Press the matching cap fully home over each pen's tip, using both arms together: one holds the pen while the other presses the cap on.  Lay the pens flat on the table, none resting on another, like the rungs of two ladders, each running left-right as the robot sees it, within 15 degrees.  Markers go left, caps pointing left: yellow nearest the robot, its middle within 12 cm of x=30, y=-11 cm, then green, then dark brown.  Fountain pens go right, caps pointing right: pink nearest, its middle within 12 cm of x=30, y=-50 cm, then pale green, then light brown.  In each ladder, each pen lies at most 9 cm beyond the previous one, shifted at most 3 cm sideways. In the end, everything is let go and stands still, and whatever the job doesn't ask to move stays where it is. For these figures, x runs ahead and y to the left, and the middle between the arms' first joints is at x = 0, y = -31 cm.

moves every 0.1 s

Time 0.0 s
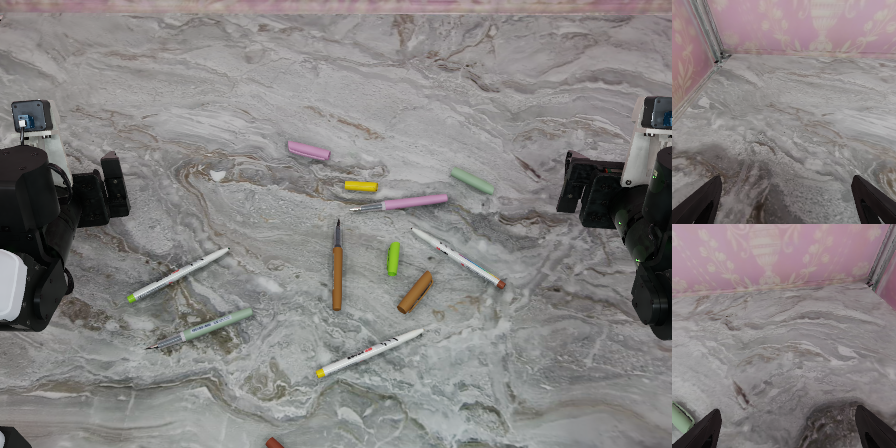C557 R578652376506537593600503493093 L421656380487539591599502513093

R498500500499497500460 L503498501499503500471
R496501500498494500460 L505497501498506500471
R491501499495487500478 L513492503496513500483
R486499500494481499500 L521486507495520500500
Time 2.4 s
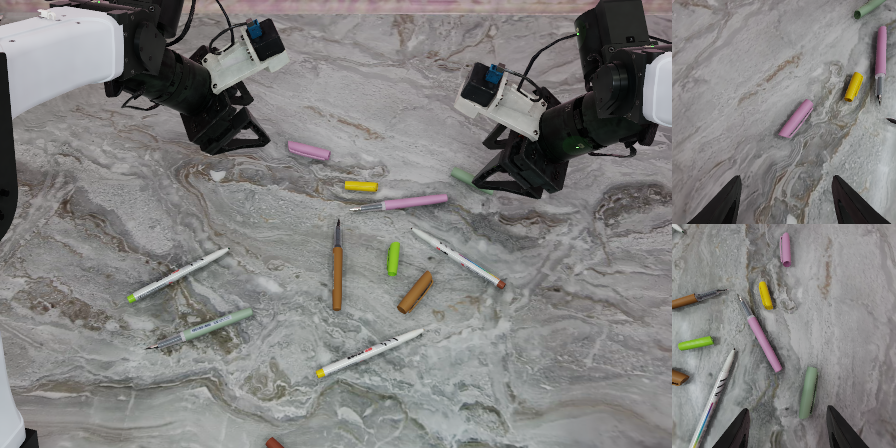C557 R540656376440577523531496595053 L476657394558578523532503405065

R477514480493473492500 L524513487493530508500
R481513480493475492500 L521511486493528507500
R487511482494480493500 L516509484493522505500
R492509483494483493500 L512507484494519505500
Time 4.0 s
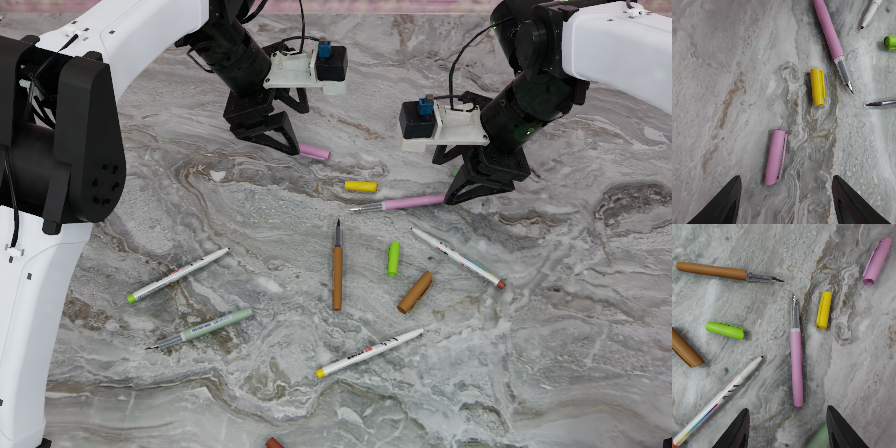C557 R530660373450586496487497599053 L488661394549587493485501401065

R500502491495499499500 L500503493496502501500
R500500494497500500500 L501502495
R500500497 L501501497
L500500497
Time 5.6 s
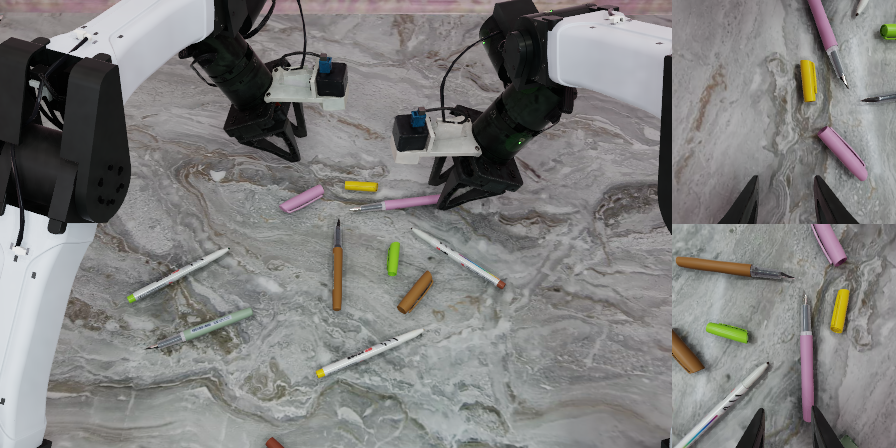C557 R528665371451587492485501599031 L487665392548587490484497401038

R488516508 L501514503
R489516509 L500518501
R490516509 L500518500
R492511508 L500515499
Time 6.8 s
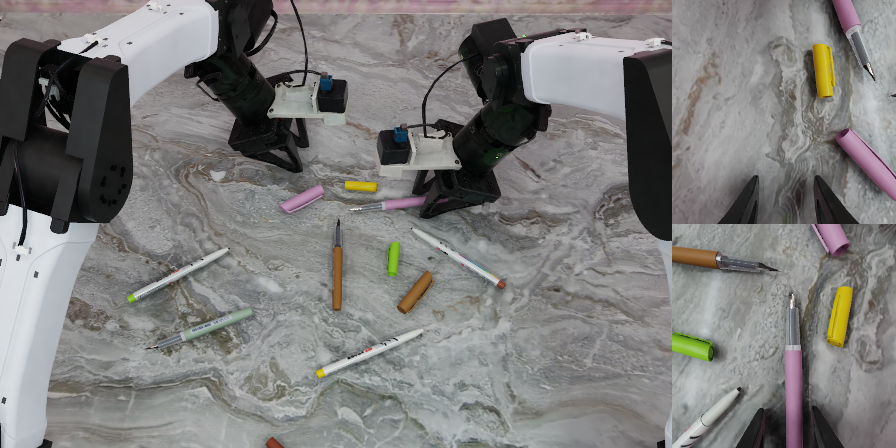C557 R525674375450586493485499599031 L488672393548587491483500401038

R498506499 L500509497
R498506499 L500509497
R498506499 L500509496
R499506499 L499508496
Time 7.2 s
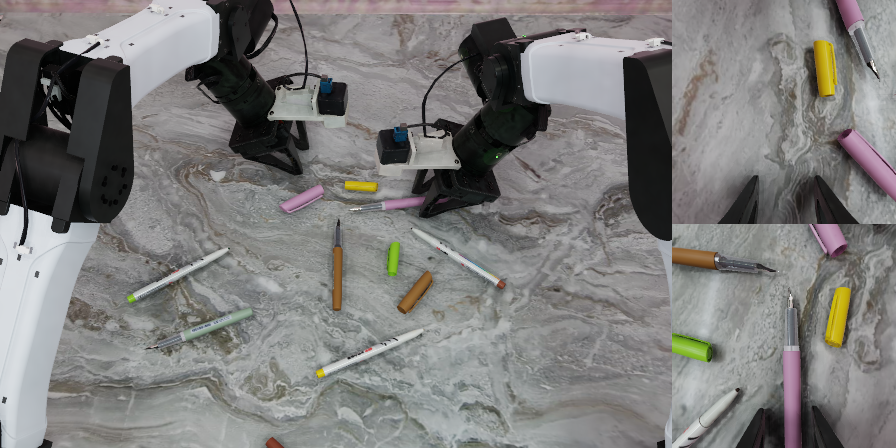C557 R525674375450586493485499599031 L488674393548587491483499401038

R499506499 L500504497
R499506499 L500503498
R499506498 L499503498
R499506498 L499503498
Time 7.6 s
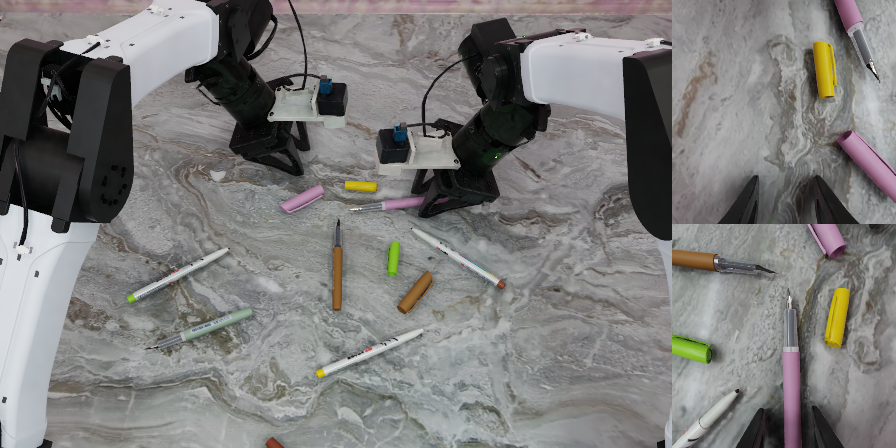C557 R524674375449586493486499599031 L488674393549586491483499401038

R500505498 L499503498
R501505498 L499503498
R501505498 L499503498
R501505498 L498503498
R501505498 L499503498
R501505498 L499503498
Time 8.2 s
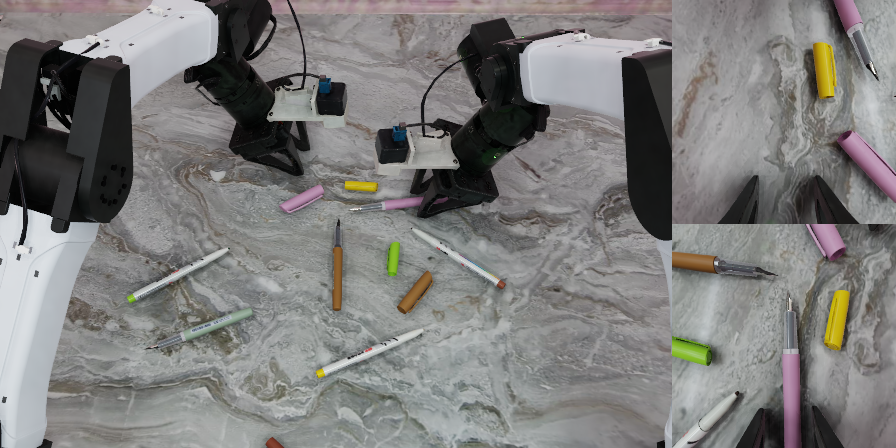C557 R524674375449586493485499599031 L488674393550586491483499401038

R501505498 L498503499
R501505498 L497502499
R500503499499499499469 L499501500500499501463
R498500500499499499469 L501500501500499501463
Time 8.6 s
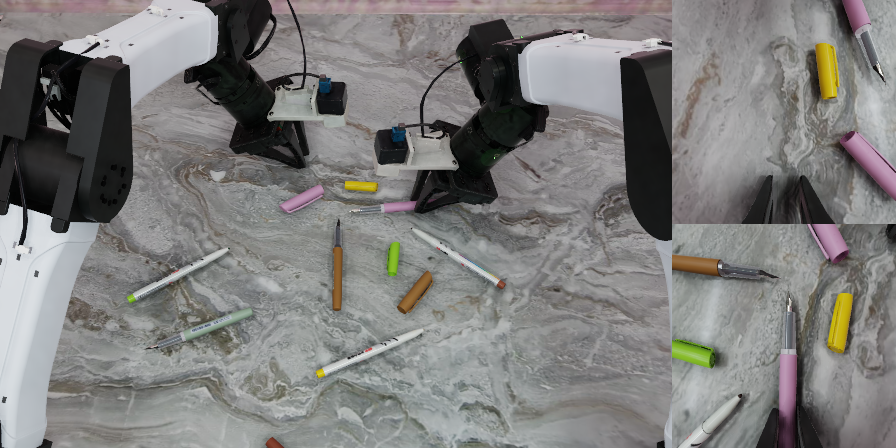C557 R523674374449585492485500599011 L488674393551586492483500401009

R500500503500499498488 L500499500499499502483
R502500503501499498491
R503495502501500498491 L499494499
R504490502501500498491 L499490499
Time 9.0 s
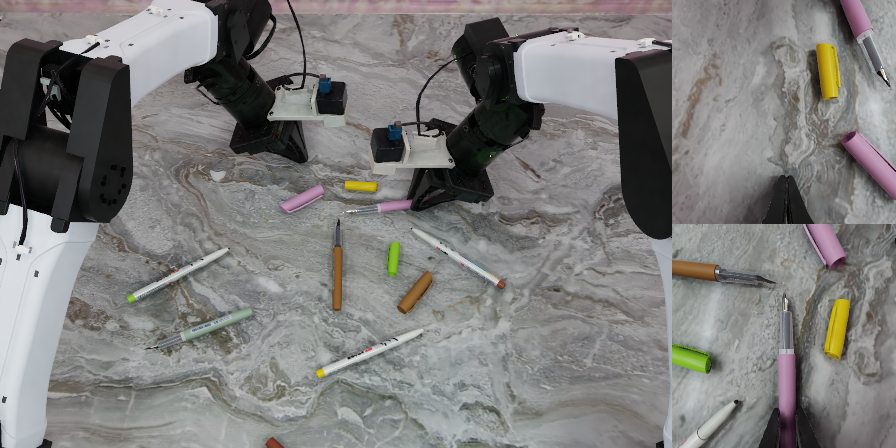C557 R523674375448585492485500599010 L488674393550586491483500401000

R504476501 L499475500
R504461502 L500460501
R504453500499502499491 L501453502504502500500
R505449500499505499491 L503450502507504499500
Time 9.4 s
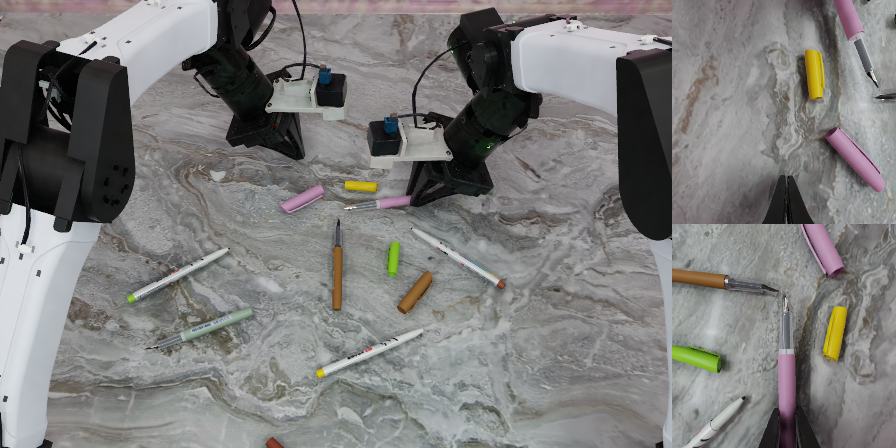C557 R522670374450586489484503599010 L487670391548587487483495402000

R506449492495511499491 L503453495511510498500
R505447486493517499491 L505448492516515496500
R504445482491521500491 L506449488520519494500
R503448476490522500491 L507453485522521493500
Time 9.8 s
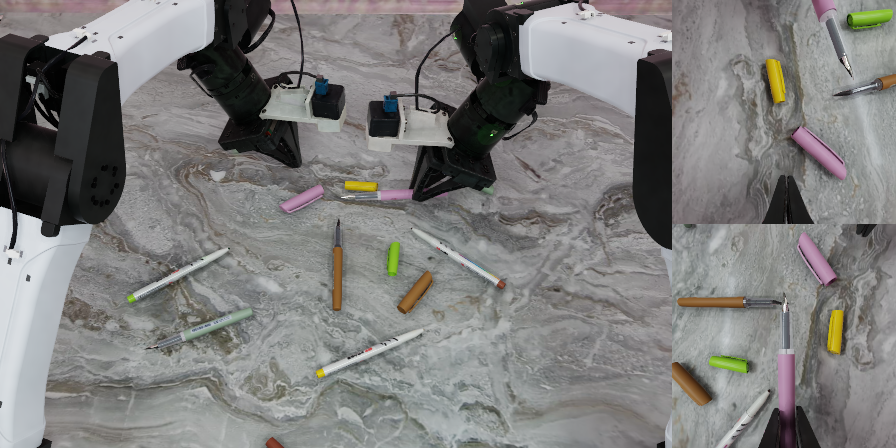C557 R522662371451586488498513599010 L486666384547587483471498404000

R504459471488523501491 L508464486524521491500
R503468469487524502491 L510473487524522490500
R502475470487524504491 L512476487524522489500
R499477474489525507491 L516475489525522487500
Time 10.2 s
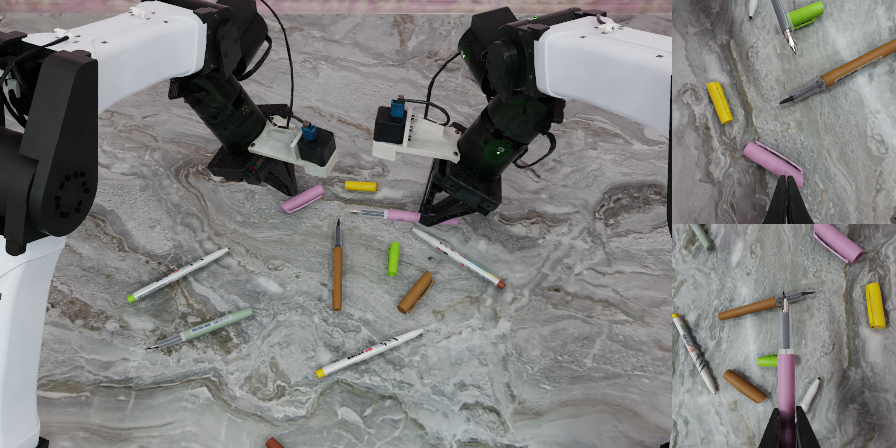C557 R524660359451586484519529594010 L485668374546587483452508413000

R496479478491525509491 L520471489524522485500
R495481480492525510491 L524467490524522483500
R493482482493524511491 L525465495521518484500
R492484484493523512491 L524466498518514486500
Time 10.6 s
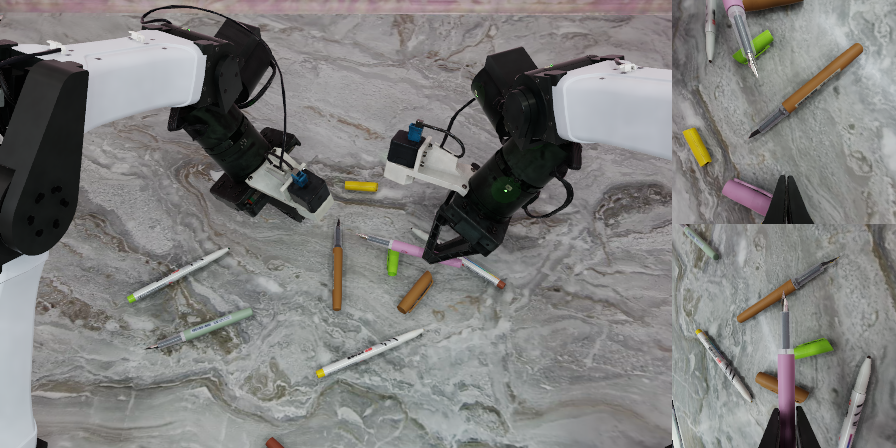C557 R524663349445582484539542582010 L488668366550585483438522425000

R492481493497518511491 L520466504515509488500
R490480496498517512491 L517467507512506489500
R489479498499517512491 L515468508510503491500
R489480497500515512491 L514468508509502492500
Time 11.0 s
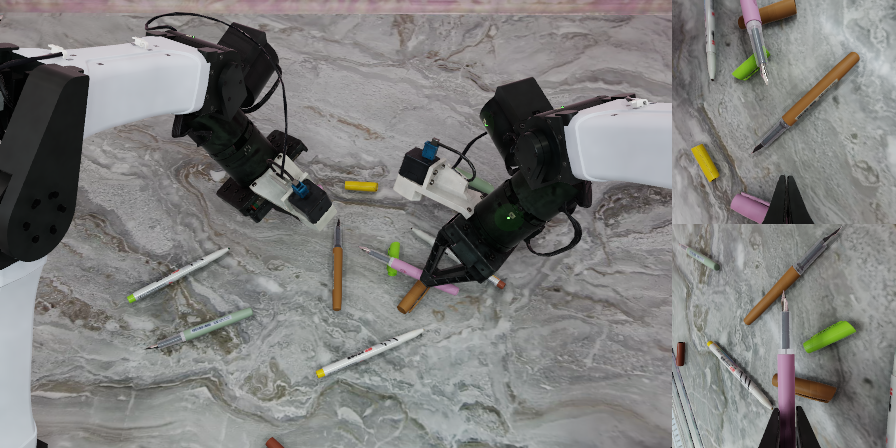C557 R523665343440579486551551570010 L490668365552584484434527429000

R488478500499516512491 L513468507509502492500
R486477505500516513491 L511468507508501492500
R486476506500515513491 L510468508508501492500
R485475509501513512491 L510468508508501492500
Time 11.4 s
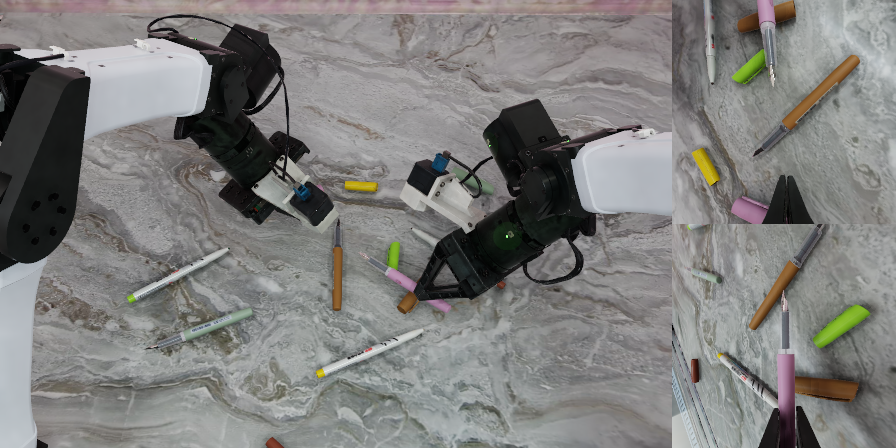C557 R521666340435575491558557558010 L491667365553584484434528430000

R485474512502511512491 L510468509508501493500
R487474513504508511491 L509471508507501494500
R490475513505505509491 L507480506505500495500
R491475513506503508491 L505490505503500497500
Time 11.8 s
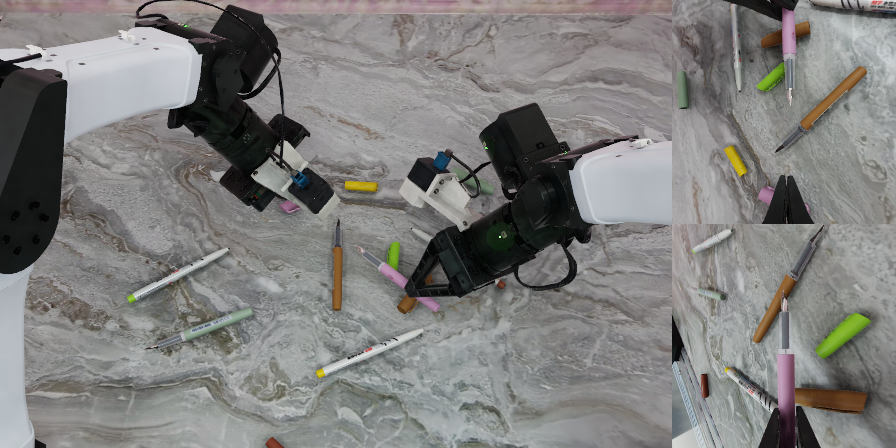C557 R519666341432573494560561552010 L493661366557581488436535432000

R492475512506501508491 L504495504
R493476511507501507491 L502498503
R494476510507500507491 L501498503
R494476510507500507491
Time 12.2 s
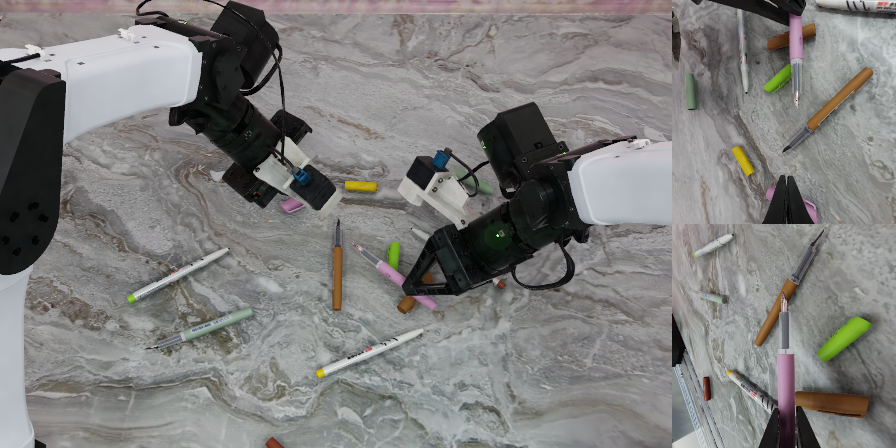C557 R519666341432573494561561551010 L494660367558581489436537433000

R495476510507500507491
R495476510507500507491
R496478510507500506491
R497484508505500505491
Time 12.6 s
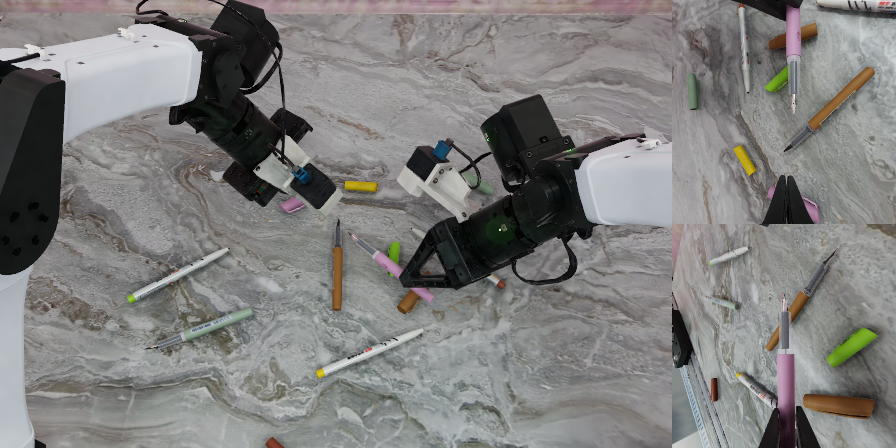C557 R517661342429570497558562554010 L494659367558581489436537433000

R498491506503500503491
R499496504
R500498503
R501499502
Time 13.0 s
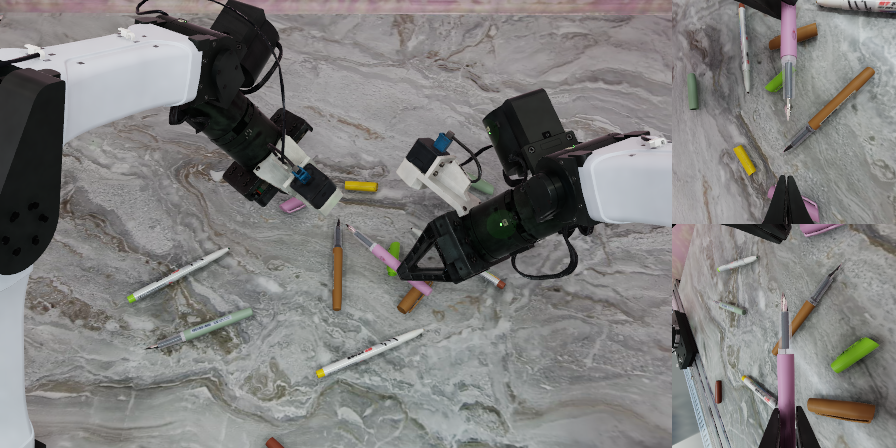C557 R517660343427568498556562555010 L494659367558581489436537433000

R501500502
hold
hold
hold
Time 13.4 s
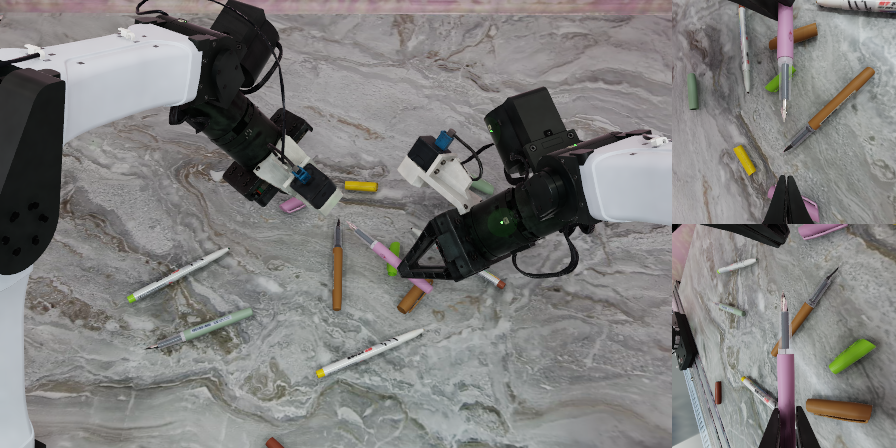C557 R517659344427568498556562555010 L494659367558581489436537433000

hold
L499501500499497501539
L499501500498494502539
L497501502496487503526
L495501503495480504500
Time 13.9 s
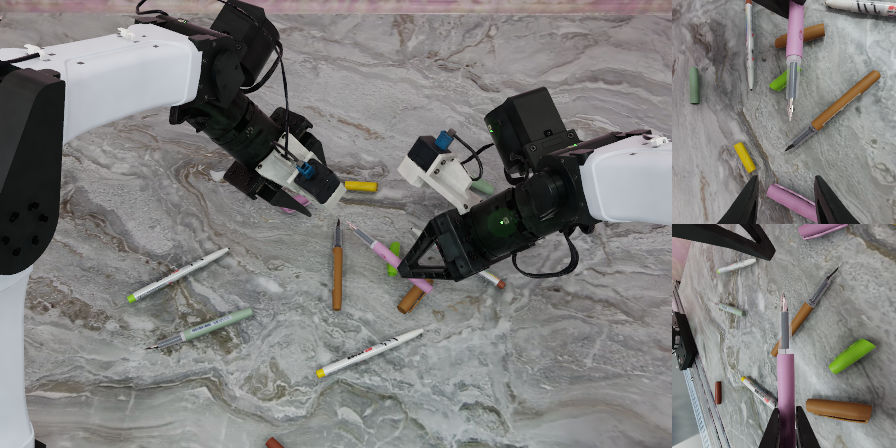C557 R517659344427568498556562555010 L494659367558581491441535428039

L492502503495476505500
L490501504494473506500
L491501507494472506500
L490501508494472505500
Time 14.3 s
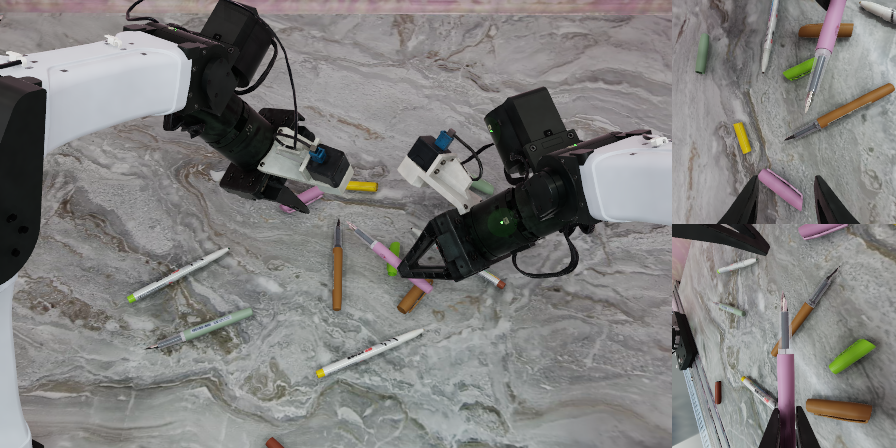C557 R517659344427568498556562555010 L492659368556583499459527413039

L489504507493471505500
L489507507493471504500
L489508508493471504500
L489509509494471503500
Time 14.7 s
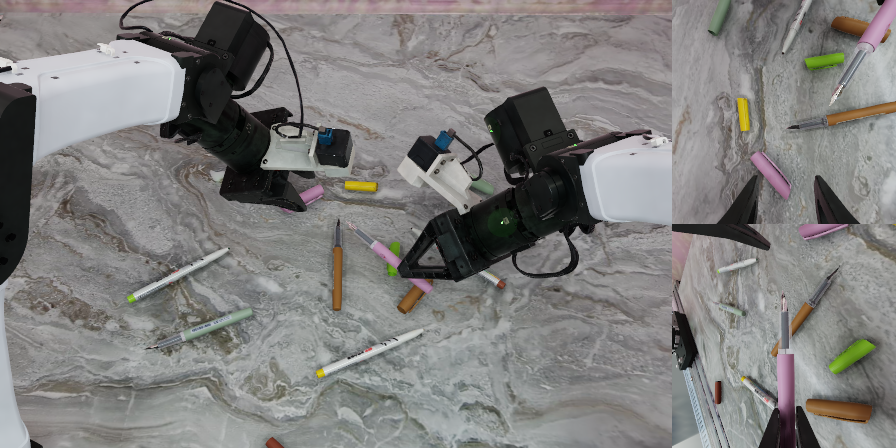C557 R517659344427568498556562555010 L490660370553585506483518403039

L489508509494471503500
L489507509495471502500
L489506510495470502500
L489506510495471501500
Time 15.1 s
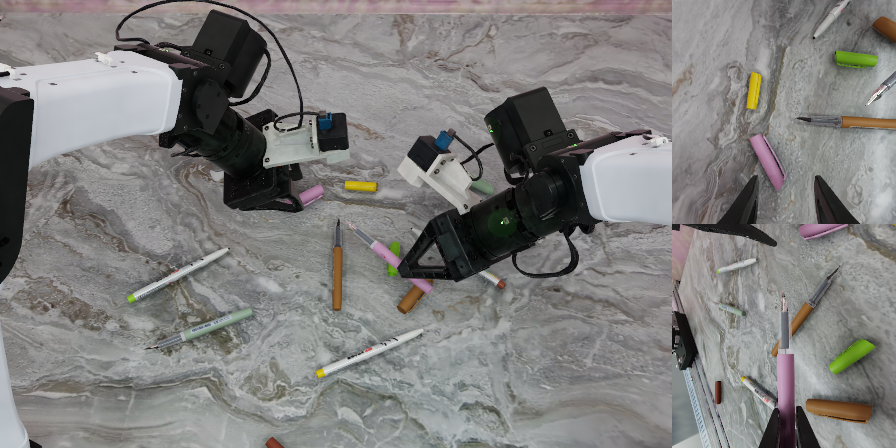C557 R517659344427568498556562555010 L487662371549586512509509401039

L492504509498478501500
L492504508498479500500
L491504508498477500500
L492503508499481500500
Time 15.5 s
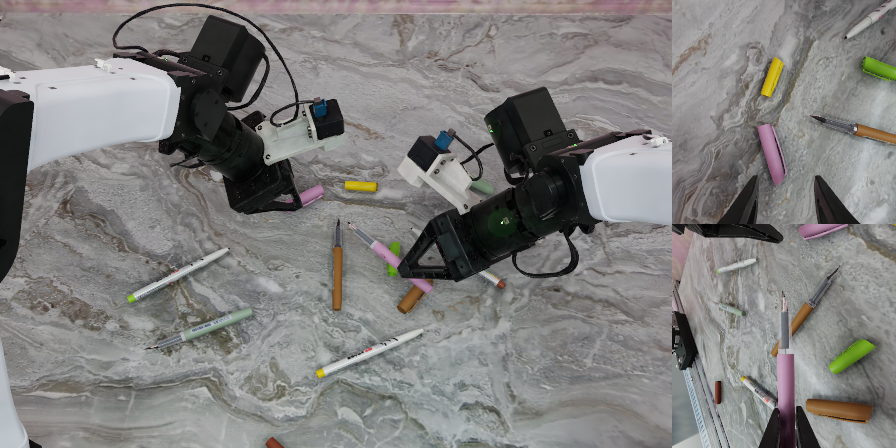C557 R517659344427568498556562555010 L486664373546587517529503404039

L492502508499479500500
L492501509498477499500
L492502507498479500500
L493501507500482500500
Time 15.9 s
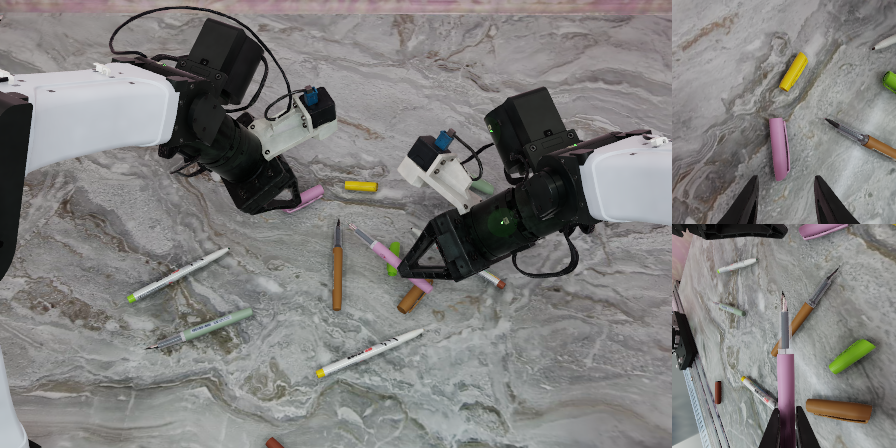C557 R517659344427568498556562555010 L485664374544587520547497412039

L495500506501488501500
L496500504503492501500
L496499504504496501500
L497499504504497501500
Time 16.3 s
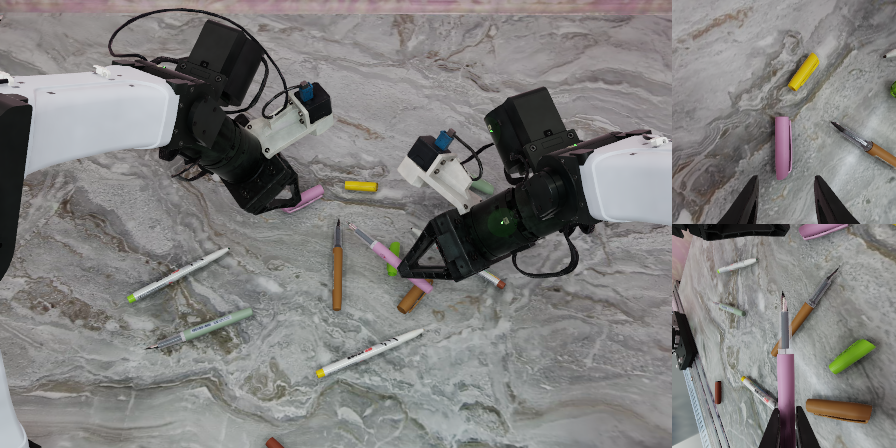C557 R517659344427568498556562555010 L484664374543588522553495415039

L496499504504498502500
L496499504504499502500
L497499503504499502500
L498500502503500501500
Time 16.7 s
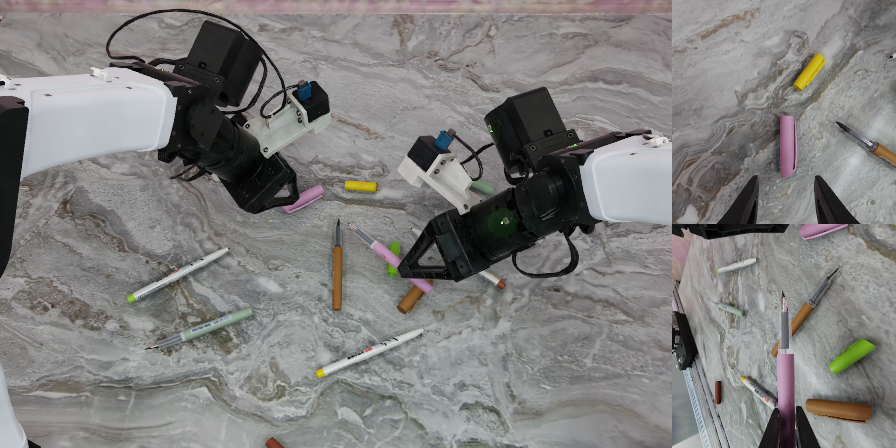C557 R517659344427568498556562555010 L483664375542587525554498416039

hold
hold
hold
hold
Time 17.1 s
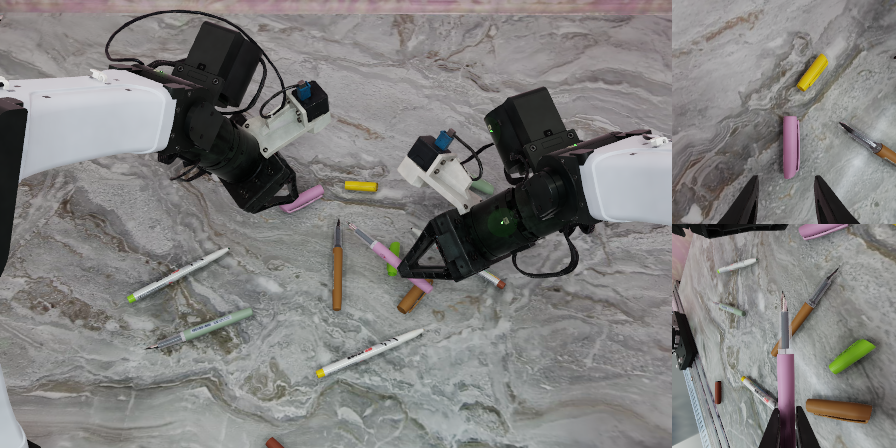C557 R517659344427568498556562555010 L483664375542587526555499416039

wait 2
L503508500
L505516500
L506522501
L505527501
L503529501
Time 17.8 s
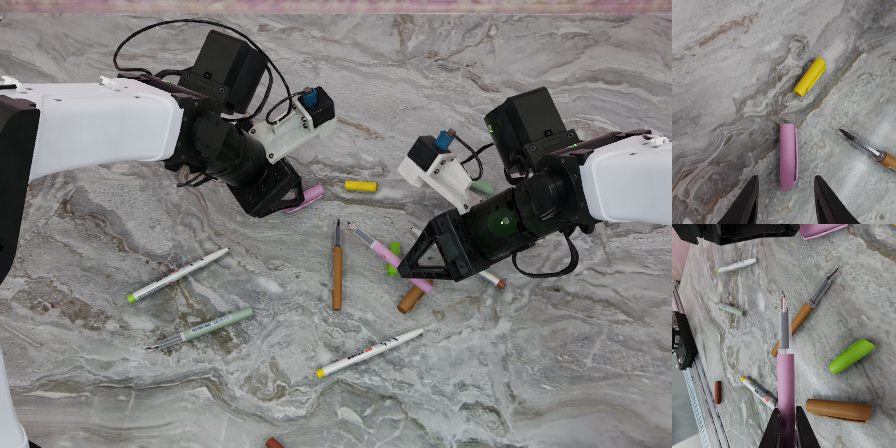C557 R517659344427568498556562555010 L485667376543586527554500416039

L502527501497500501500
L502520501
L502518501
L501518500
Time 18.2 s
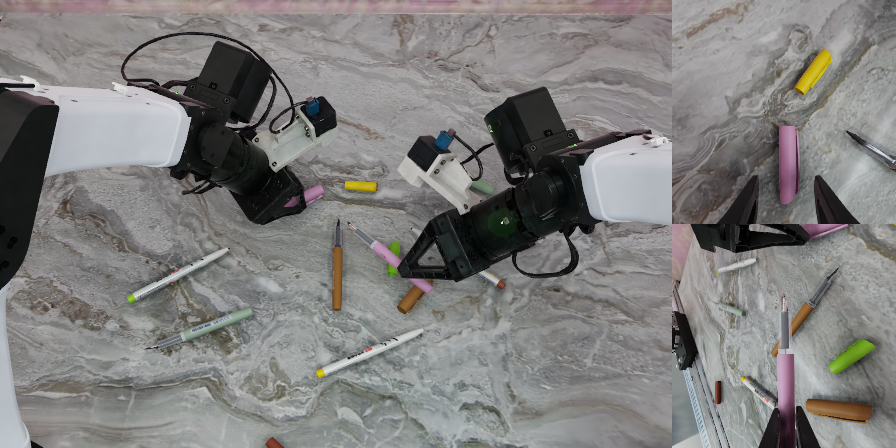C557 R517659344427568498556562555010 L486670376543586527553500415039

L501520500
L500522499
L500522498497500501500
L500519497497500501500
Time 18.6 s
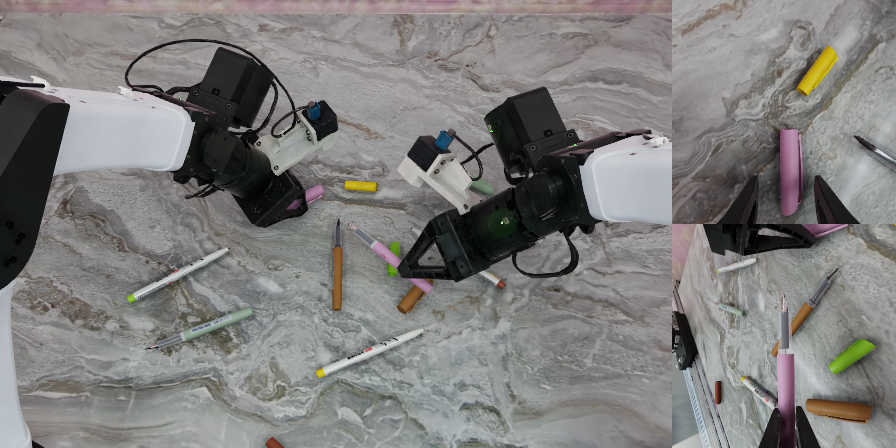C557 R517659344427568498556562555010 L486673376543586527553500415039

L500516497
L500514497
L499514497497500501500
L499514497497500501500
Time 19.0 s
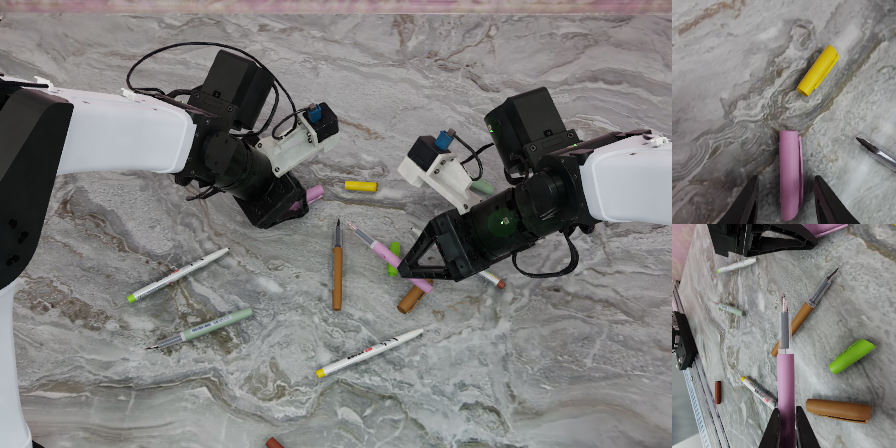C557 R517659344427568498556562555010 L486674376543586527553500415039

L499512497497500501500
L499510497
L498509496497499502500
L497509496497499502500
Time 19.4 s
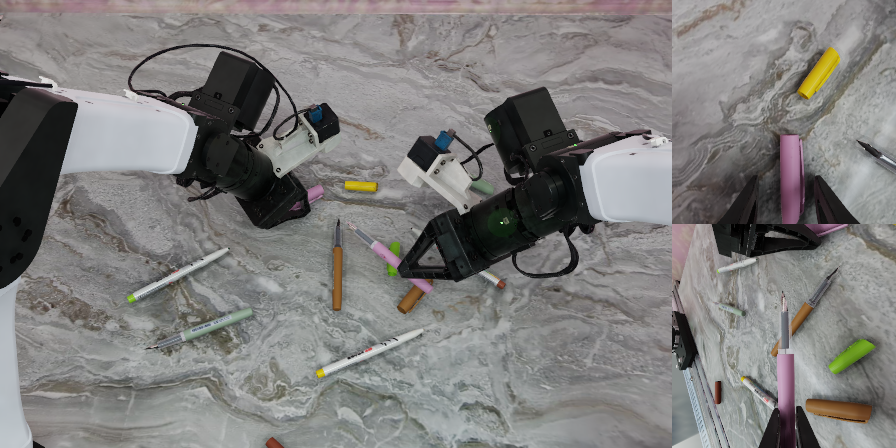C557 R517660344427568498556562555010 L487674377544586528553500415039

L497509495497499502500
L497509495497500502500
L497509496497500502500
L497509495497500502500
L497509495497499502500
L496509495497499503500
L496509495497499503500
L498505497497500503462
L499500500497500503462
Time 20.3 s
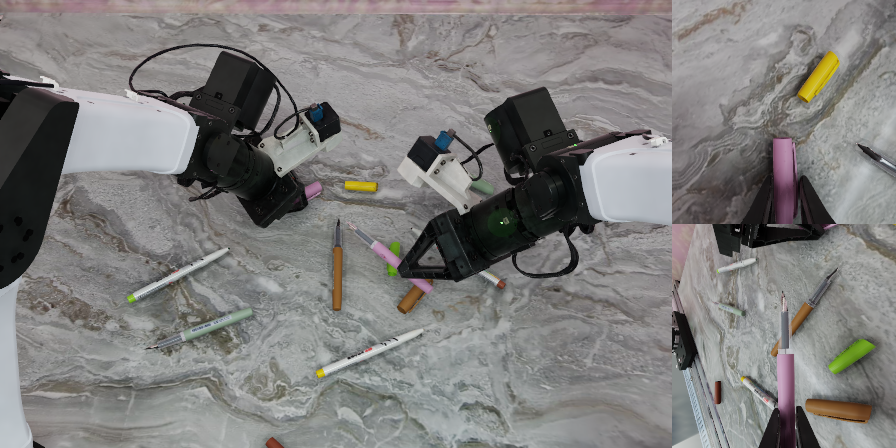C557 R517660344427568498556562555010 L487674377544585528553500415018

L498501499497499503482
L498501498497499502485
L498496497498499502485
L498491497498500502485
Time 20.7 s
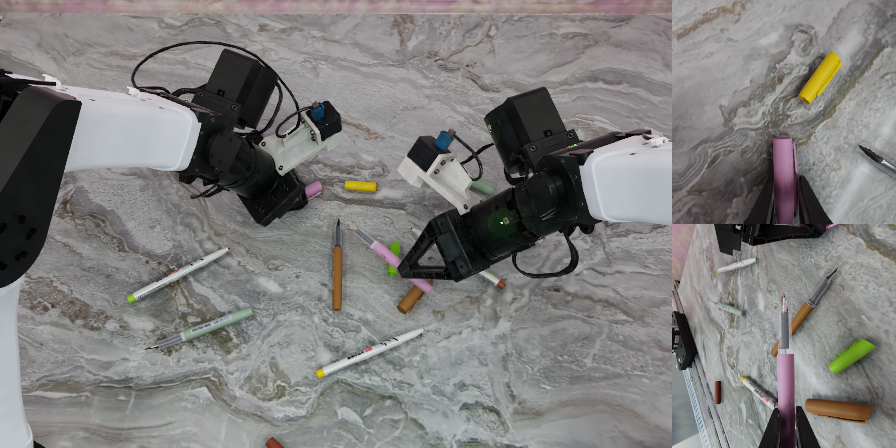C557 R517660344427568498556562555010 L487674377543586527553500415016

L498476498498500502490
L498462498
L498463499
L500459502503503500490
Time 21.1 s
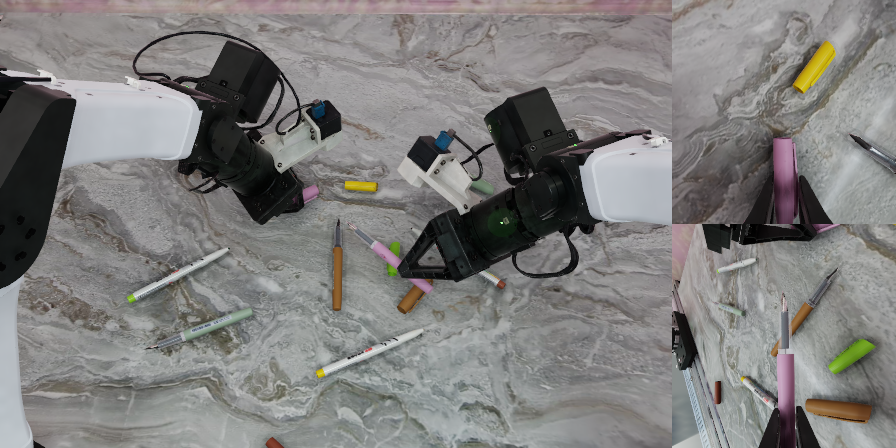C557 R517660344427568498556562555010 L486672375540589521553496415016

L502457504506506499490
L504459506509513499490
L505461506511520499490
L506464505512525499490
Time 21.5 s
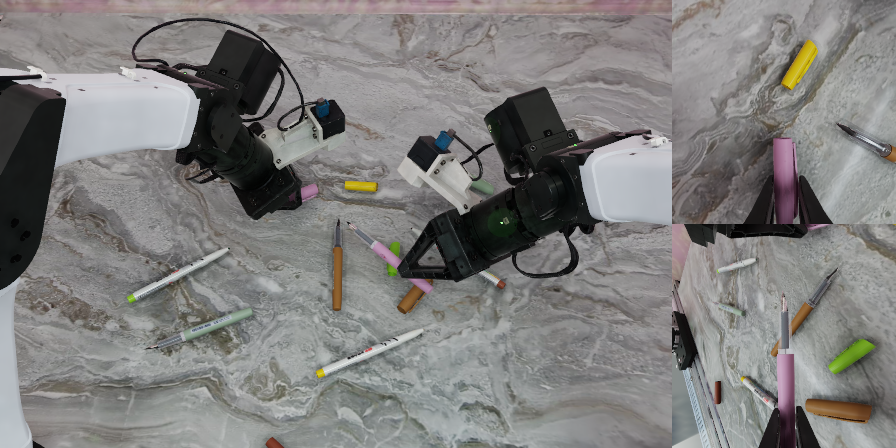C557 R517660344427568498556562555010 L486670374540590518543499410016

L508465503513528498490
L508467502513529498490
L507469502513530497490
L506470502513530496490
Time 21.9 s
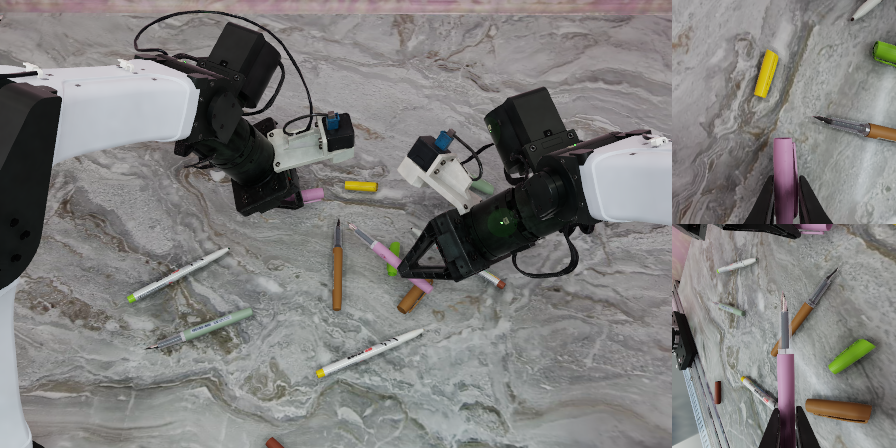C557 R517660344427568498556562555010 L487667373542589514518507402016

L506472502513530496490
L506475501512530495490
L507476501511530495490
L507478500511530494490
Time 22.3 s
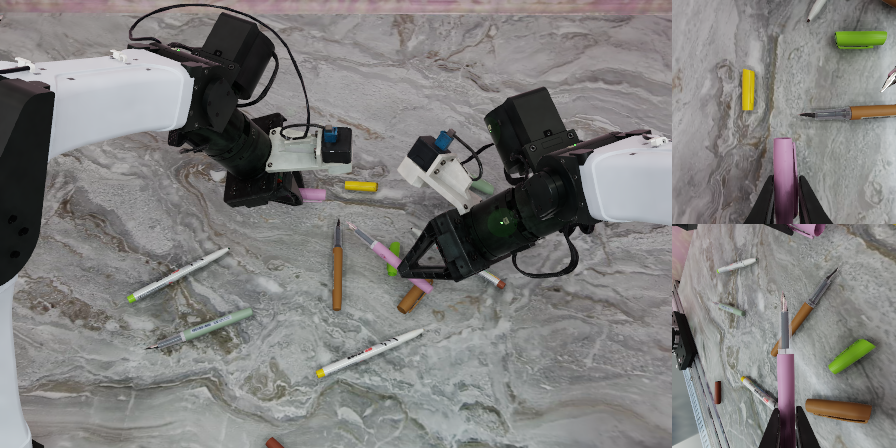C557 R517660344427568498556562555010 L488665373547588510491515402016

L506481499510530494490
L506482497510530494490
L506481497510530493490
L508480496509530492490
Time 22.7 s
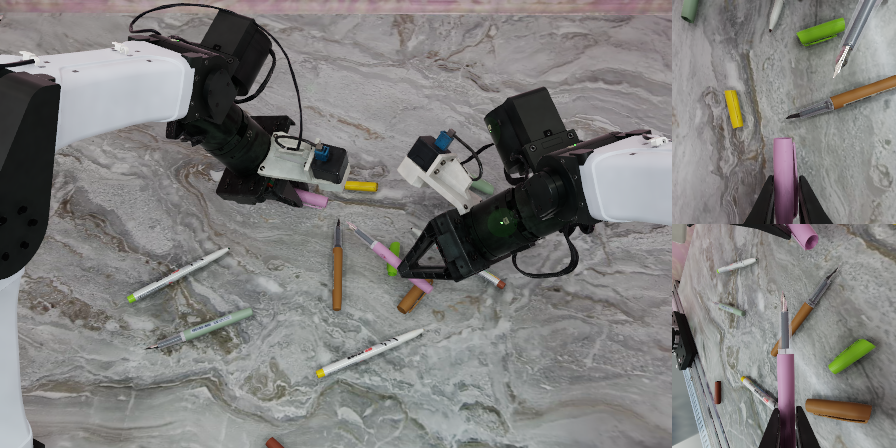C557 R517660344427568498556562555010 L488665372549587503468522408016

L509480494509530492490
L511481491508529491490
L511481489507527491490
L511481490505522492490
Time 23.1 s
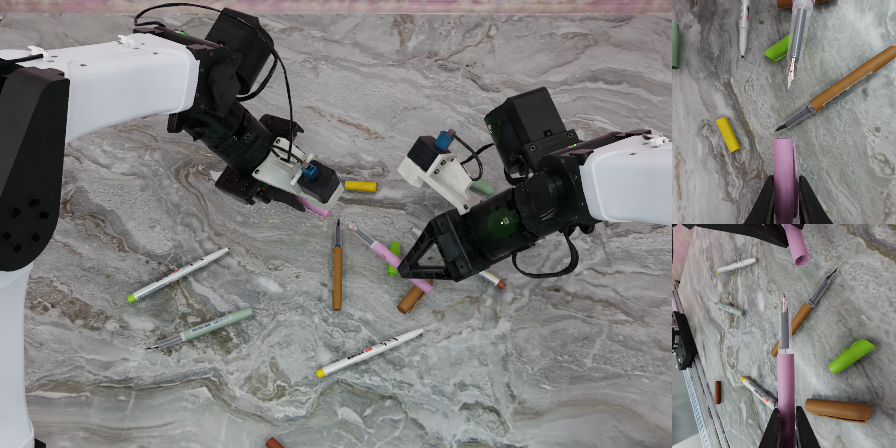C557 R517660344427568498556562555010 L490665370553585494444529422016

L512481491504517492490
L512481491503513493490
L511482491502511493490
L512482492501508493490
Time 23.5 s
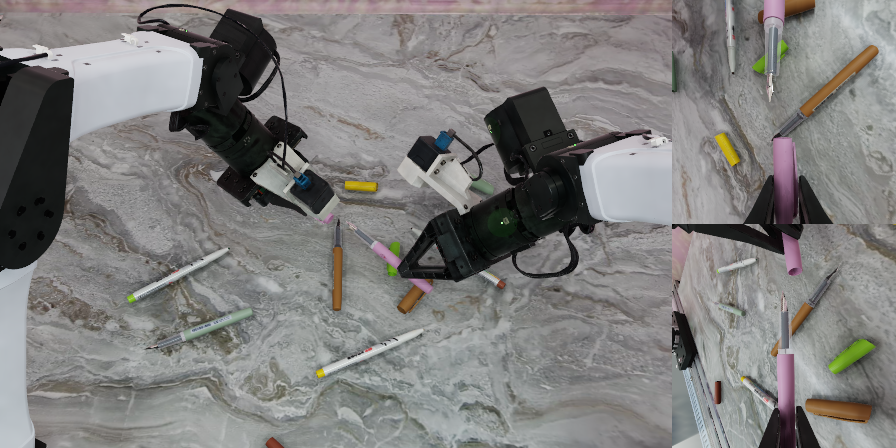C557 R517660344427568498556562555010 L491664368553584491436533430016

L512482493501506494490
L510482495500504494490
L508482497500502494490
L507482498500502495490
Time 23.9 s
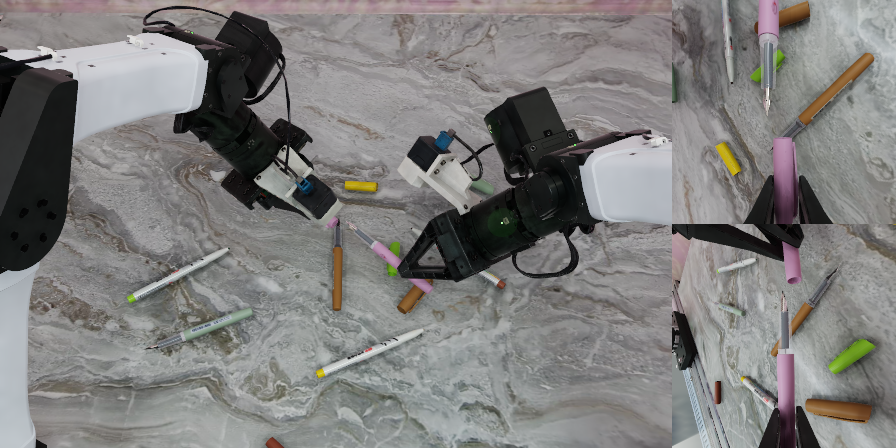C557 R517660344427568498556562555010 L492664367554584490435533432016

L506482498500502495490
L506482498500502495490
L506484499500501495490
L504486499501501496490
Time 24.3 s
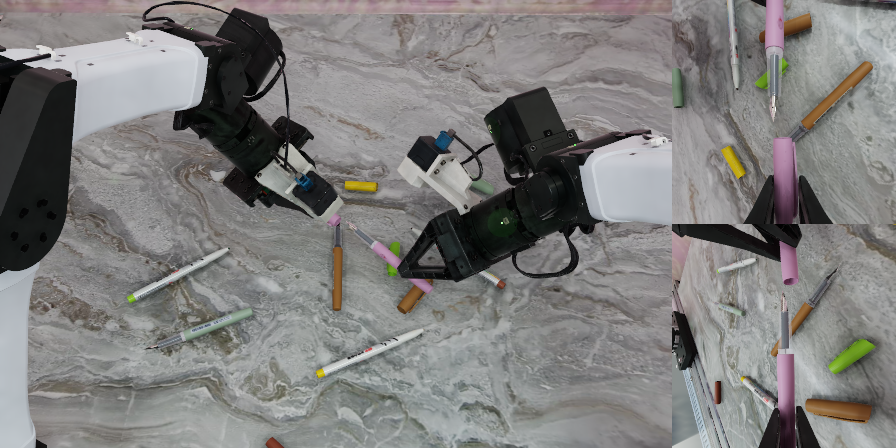C557 R517660344427568498556562555010 L493663366556582488435534432016

L502489500
L501491501
L501491502
L500493502
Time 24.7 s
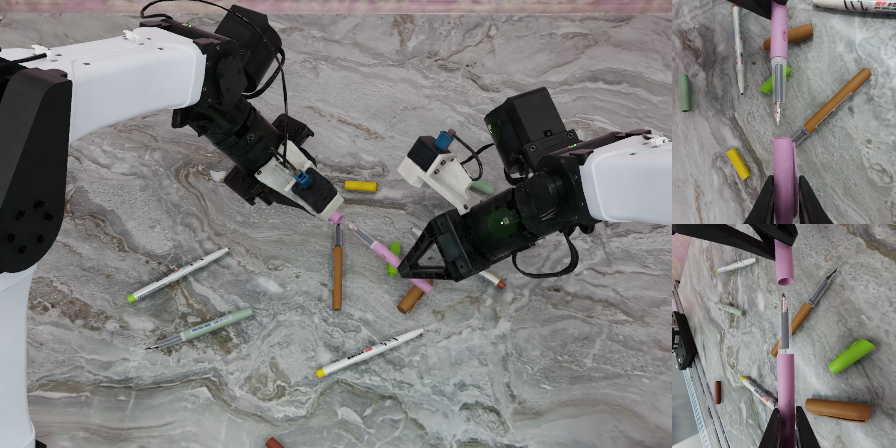C557 R517660344427568498556562555010 L494661366557581488435536433016

L500496502
hold
L499502500
L499502500
L499502500
L499502500
L500502500
L500502500
L499502500
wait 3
L500502499
L500502499
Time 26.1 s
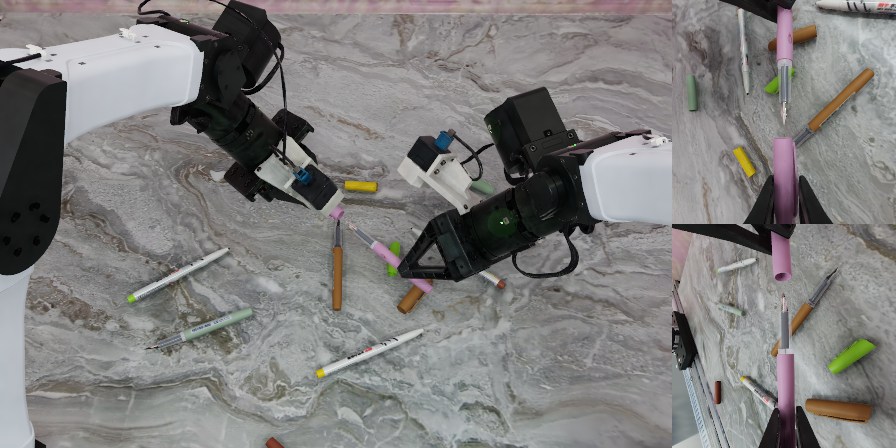C557 R517660344427568498556562555010 L494659367558581489435537433016

L500503499
L500503498
L500504498
L500504497
L500504497
L500503497
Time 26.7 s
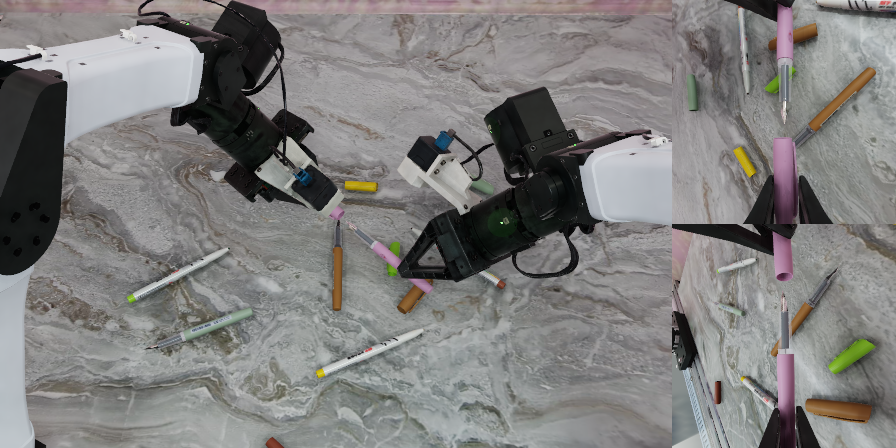C557 R517660344427568498556562555010 L494660367558581489436538433016

L500503497
L500503497
L500502497
hold
hold
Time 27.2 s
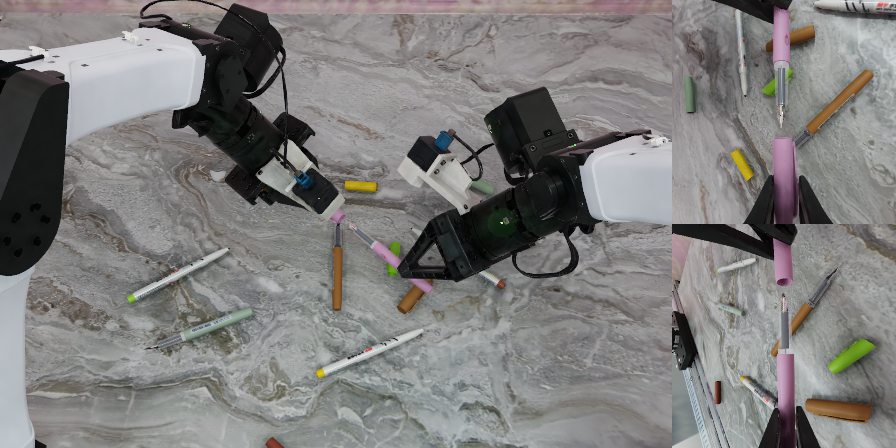C557 R517660344427568498556562555010 L494660366558581489435537433016

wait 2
L502500499
L504500497500500501490
L506500496500501501490
L506500495500502500490
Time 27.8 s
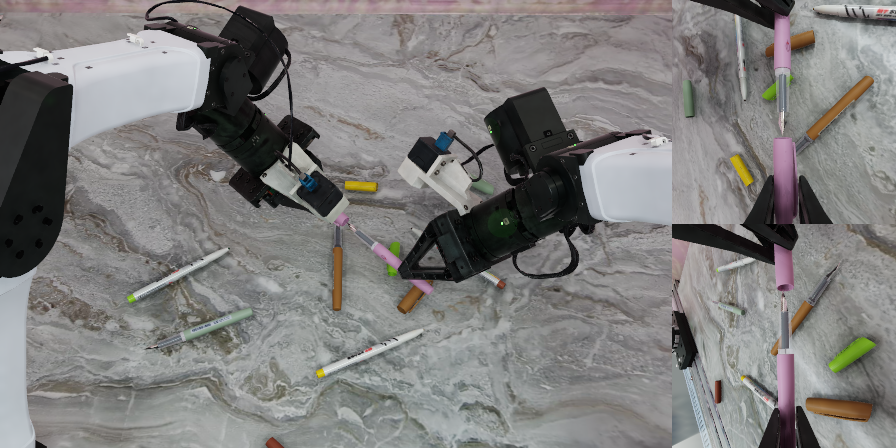C557 R517660343427569498557562554010 L496660365558581488435537434016

L506500494500503501490
L507500494
L508500493500503501490
L508500493500503501490
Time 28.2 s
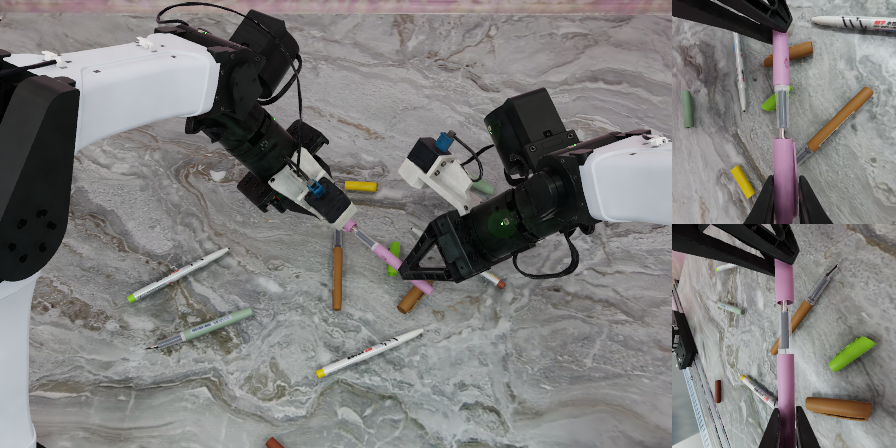C557 R517660343427569498557562554010 L498660363557581486433537435016

R499499501 L509500491499502500490
R499499502 L510500489499500499490
R499498502501500501491 L512500487
R498497503502500501491 L512500486499500499490
